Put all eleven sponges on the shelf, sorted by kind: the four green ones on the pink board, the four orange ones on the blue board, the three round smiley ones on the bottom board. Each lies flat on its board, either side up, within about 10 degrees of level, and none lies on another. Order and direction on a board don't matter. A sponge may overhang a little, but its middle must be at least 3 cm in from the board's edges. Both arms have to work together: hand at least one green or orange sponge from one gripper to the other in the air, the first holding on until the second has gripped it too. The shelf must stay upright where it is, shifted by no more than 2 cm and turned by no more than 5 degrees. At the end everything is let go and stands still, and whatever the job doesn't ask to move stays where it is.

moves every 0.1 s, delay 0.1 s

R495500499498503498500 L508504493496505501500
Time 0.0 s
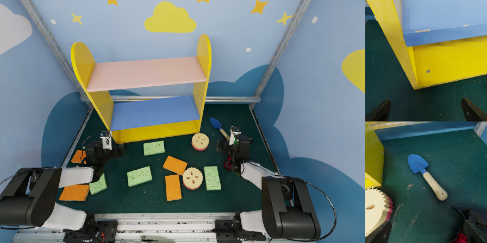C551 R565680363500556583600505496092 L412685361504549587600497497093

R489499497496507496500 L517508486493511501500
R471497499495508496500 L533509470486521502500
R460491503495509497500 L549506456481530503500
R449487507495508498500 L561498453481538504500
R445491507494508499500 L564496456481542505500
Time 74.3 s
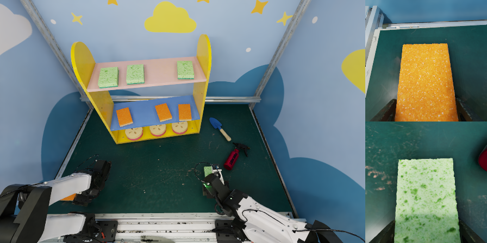C551 R542700313497581559600500506074 L381700300429570503502498600074

R501499496498499499487 L499496498499500500487
R504495495497499498487 L500492496497500500487
R502488497498499499488 L500486498499500500488
R499481500499500500490 L500481502501500500491
R498482502500500500494 L501483505502500500494
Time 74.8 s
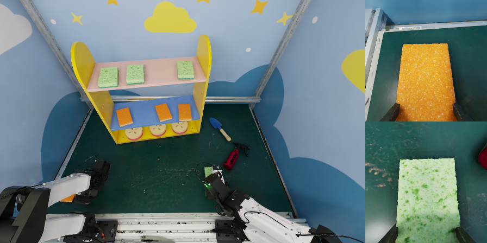C551 R542699312495581558600500507060 L380699299429570502502499600059

R498488502500500500494 L500489503501500500494
R500495500499500499494 L500494500499500500504
R500496500499500499504 L500495500
R500495501 L500495501
R499494501 L500495502
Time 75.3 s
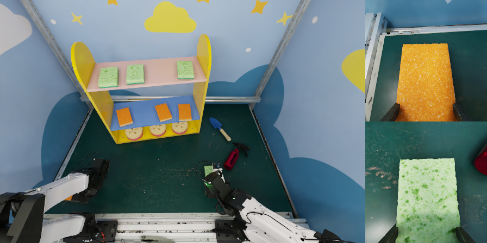C551 R542696313495581558600500507060 L380696300429570503503498600059

R499495501 L500496502
R499496501 L501497502
hold
hold
hold
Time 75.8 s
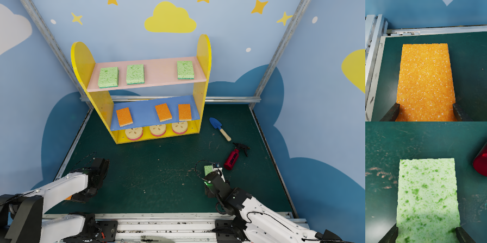C551 R542695313496582557600500508060 L380695300429570503502498600059

hold
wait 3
R500490501500500499500 L503491500499502500500
R500480502500501498500 L505481499496505501500
R490459514503500497500 L520468516496517502500
R483446523506500496500 L532461530496527503500
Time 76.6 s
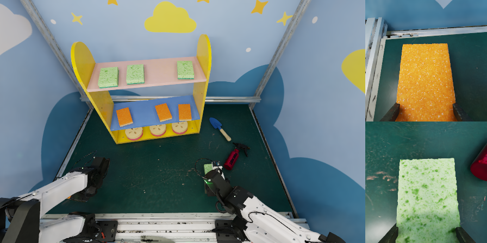C551 R541690314495581558600501508060 L382691302429570506506498600059

R474436533509500496500 L546460547497538504500
R471435537510500496500 L553461555498543504500
R470434538512500496500 L557464558497544505500
R469432539514500497500 L559464560498544506500
R469427539518499498500 L561464561499541505500
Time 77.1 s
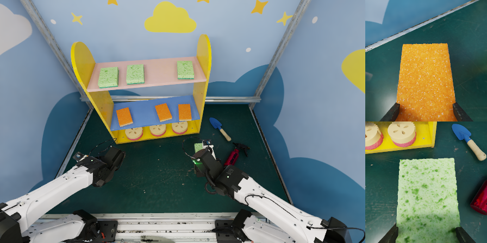C551 R526662329492572569599501510060 L403675322439568541554497584059

R469424540521499498500 L562464560499539505500
R470420538526499498500 L564462560500536503500
R469414537531499500500 L567462559500534501500
R466414540532498502500 L569466563501532500500
R463414543532498503500 L570470568502531499500
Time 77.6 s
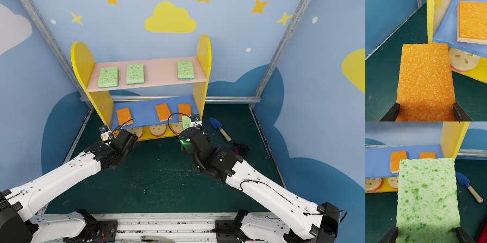C551 R512631343487550586599499515060 L425659344459565564584501554059

R460421551528498503500 L567480575503529498500
R457428555524497503500 L563486581504528497500
R457436560520497503500 L555498586505524496500
R458441563517497503500 L546505589505521496500
R460450562514497503500 L534513575506516495500
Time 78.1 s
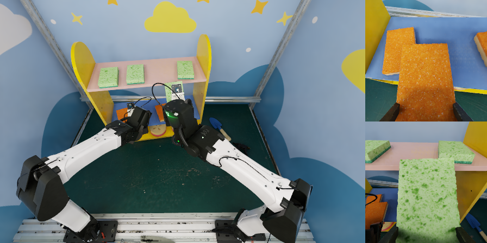C551 R494605363483524595598497519061 L446655372477566572596503527059

R461458559512497503500 L526516561506512495500
R468471549510497503500 L518515540506508495500
R474481542509497503500 L513511529506505495500
R483494531506498503500 L510500519506504495500
R487500524506499503500 L508494513505503495500
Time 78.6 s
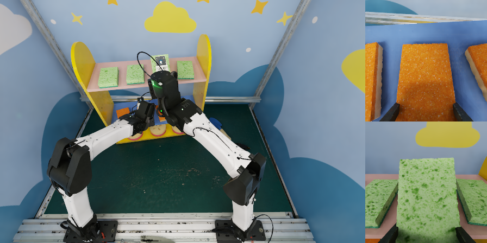C551 R481593384481512597598497520061 L450663388483565574598503520059

R491502520505499503507 L507494510504503496534
R493501519504499503500 L507494510503503496534
R493505522503499502514 L507490510504504496521
R494508522 L508486510504504496500
R497503514502499501496 L507488510504503496500
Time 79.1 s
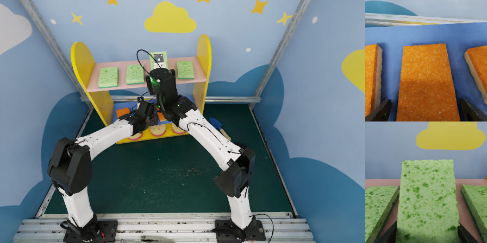C551 R479594391481510598598498520069 L450663388483565574598503520092

R499494506503499502490 L507490510504503496500
R500495503502499502524 L507492509504503496500
R500495503502499501529 L507493509503503496500
R500492502502499501516 L507493509504503496500
R501490502 L507493509504503496500
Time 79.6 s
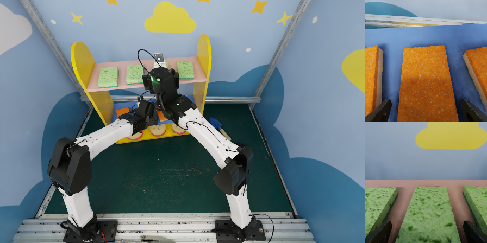C551 R479594392480509598598499520092 L450662388483565574598503520092

R504489492500500501500 L507489498504502495500
R506491482499501501500 L507485487503501496500
R511498463492502498500 L508482464501500496500
R519497446488503498500 L508477444499499497500
R520492434484502498500 L511472432497499497500
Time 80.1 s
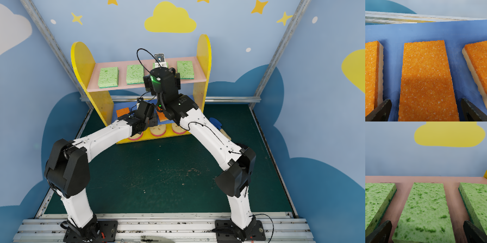C551 R480594388482515597598496519092 L451662383485566573598502519092

R522493434481502498500 L509471431496498497500
R519502448480502497500 L506479447496498498500
R515511460480502496500 L504488462496499499500
R508510476486502497500 L500497479497499500500
R498509490491501499500 L498500488
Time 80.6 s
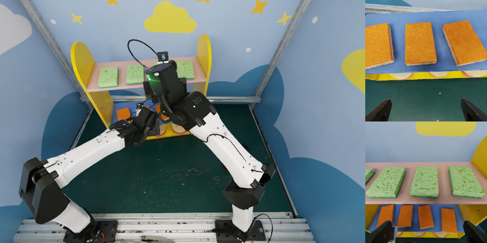C551 R486586366480531593598500521092 L458651364490569571599498516092

R494515499494501498500 L498497493
R494517502495501497500 L499496495
R495515502496501498500 L499495496
R495509502 L499495496
R495507502 L499495496
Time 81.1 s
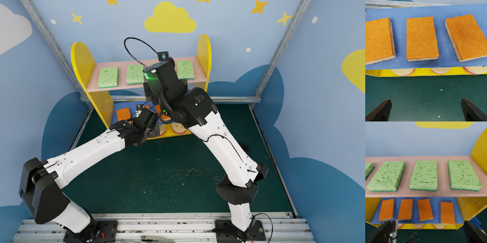C551 R486587364481537591598500520092 L457652362489571570599499517092

R495507502 L499497497
R495506503 L499499498
R496505503 L499502500
R497504503 L499502500
R499501502
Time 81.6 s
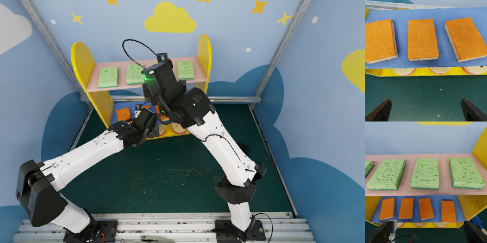C551 R485589364481538591598500520092 L457651361489570571598498517092

R500498501
R501497500
R501497500
R500497500
R500497500
R500498500
R500497500
R500498500
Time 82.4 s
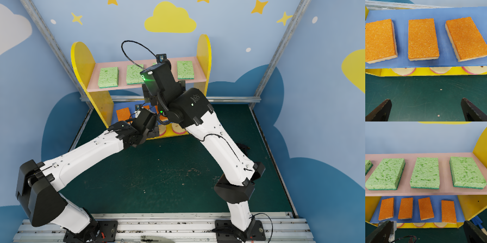C551 R485589364482538591598500520092 L457651361489570571598498517092

hold
hold
hold
hold
hold
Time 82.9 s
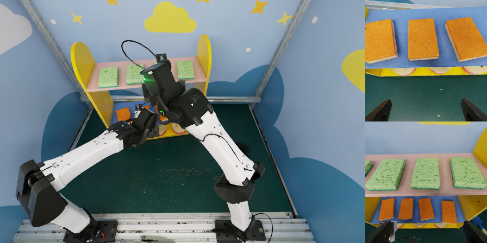C551 R485589364482538591598500520092 L457651361489570571598498517092

hold
hold
hold
hold
hold
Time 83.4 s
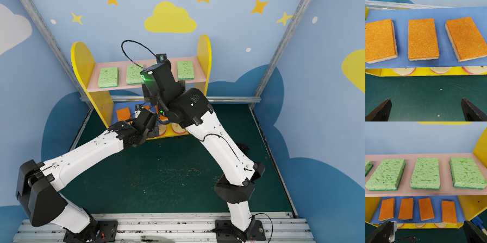C551 R485589364482538591598500520092 L457651361489570571598498517092

hold
hold
hold
hold
hold
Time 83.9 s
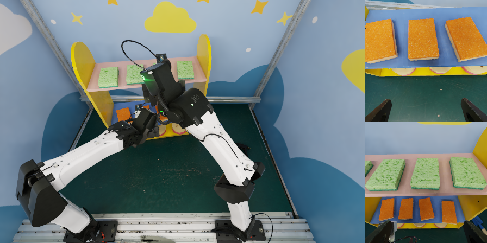C551 R485589364482538591598500520092 L457651361489570571598498517092

done
